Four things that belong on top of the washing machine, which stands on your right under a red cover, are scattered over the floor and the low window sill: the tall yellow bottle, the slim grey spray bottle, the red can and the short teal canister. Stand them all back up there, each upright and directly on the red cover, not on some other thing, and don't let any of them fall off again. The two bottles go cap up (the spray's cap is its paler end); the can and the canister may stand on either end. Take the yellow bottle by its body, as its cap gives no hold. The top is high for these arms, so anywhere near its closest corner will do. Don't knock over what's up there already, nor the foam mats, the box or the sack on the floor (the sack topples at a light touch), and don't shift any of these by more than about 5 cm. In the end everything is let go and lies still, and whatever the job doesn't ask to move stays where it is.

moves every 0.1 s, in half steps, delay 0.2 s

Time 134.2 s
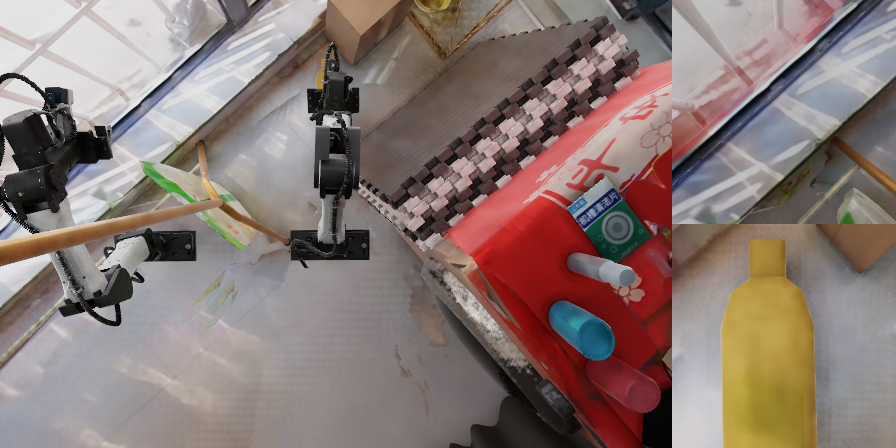C594 R508888315500591542600501498094 L382781279500588548600499501093

R488526467486498502500
R488526467486498502500
R490526468486498502500
R490526468486498502500
R485544459484496501500
R483562451482496500500
R478586446479494501500
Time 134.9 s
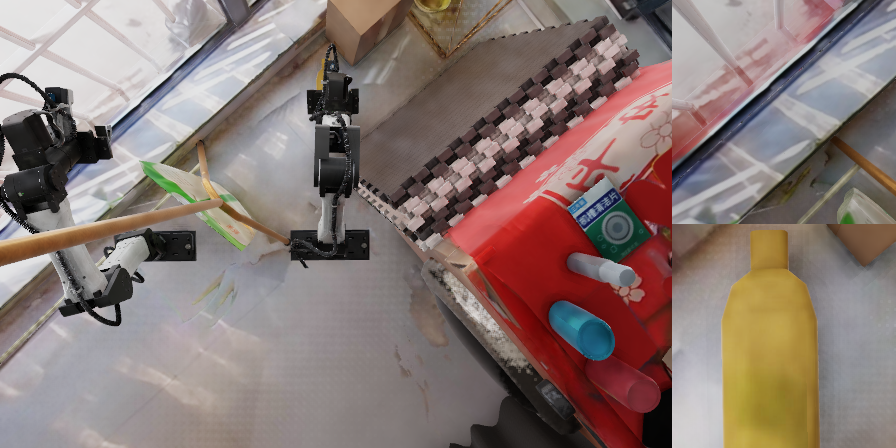C594 R508889314499591541600501498094 L382781279500588548600499501093

R476600442479494501500
R480578451484496501500
R483576464488496501500
R485572477494498499500
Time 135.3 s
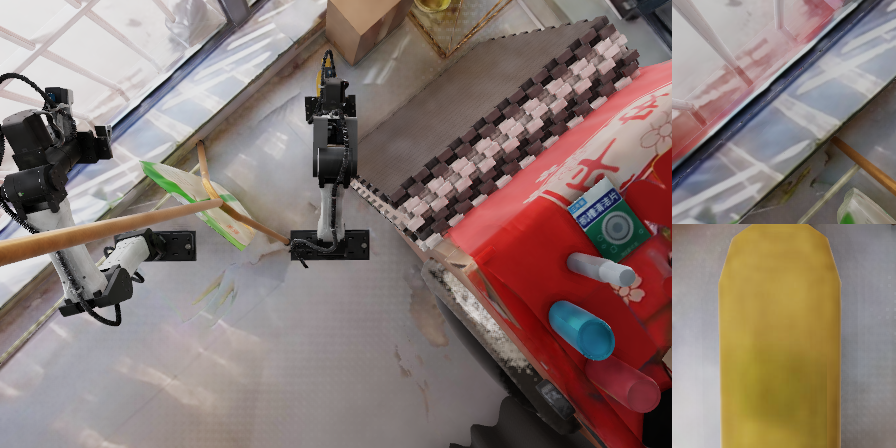C594 R506899310499594535600502500094 L382781279500588548600499501093

R487570477494498499500
R490568477491498500500
R492556480494500499500
R494550486
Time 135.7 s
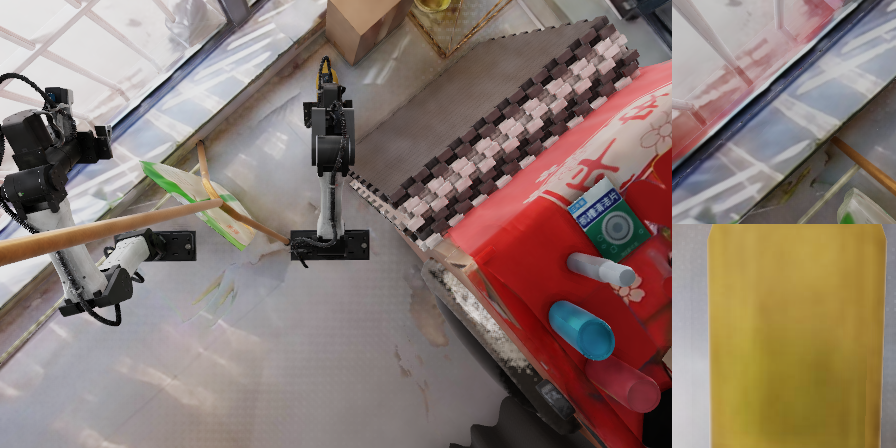C594 R504909308498594534600502501094 L382781279500588548600499501093

R495542479494500499500
R495540475491500500500
R495538475491498500500
R495538475491498500500
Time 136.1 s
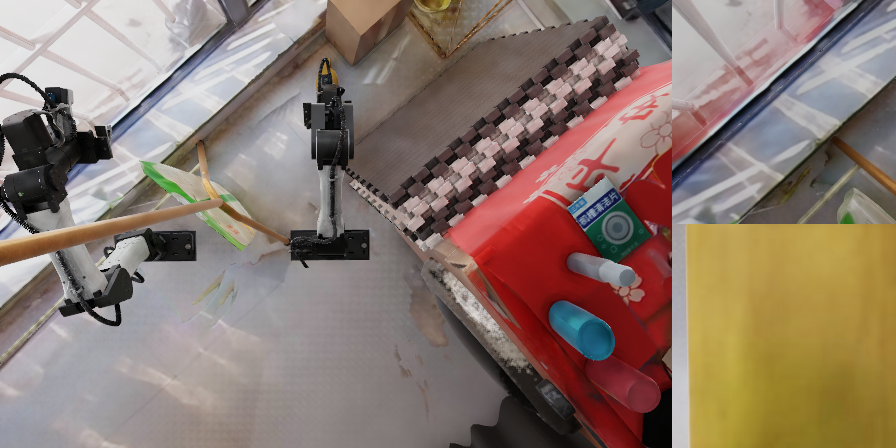C594 R504914309498594535600502501094 L382781279500588548600499501093

R495538470491498500500
R494534468489498499500
R493534469489498499500
R495534470489498499500
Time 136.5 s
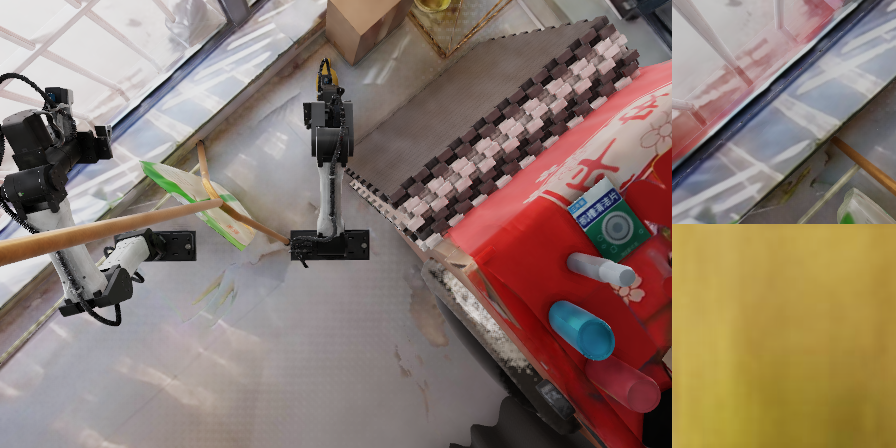C594 R504917309498593536600502501094 L382781279500588548600499501093

R495532470489500499500
R495528466489498499500
R495524466489498499500
R494522468489498499500
